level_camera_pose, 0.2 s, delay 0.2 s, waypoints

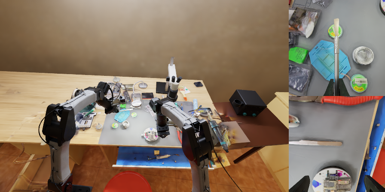R 135 728 419, 15 99 -3, 9 -4 -100, 85. L -162 701 548, 49 85 16, 23 5 -97, 10. Camera 798, 2 71 71, 100 -3 0
R534682355515599497509496400085 L459675387549585516523505403010

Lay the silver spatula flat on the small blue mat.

R534682355515599497509496401086 L461686396544586526549501413002
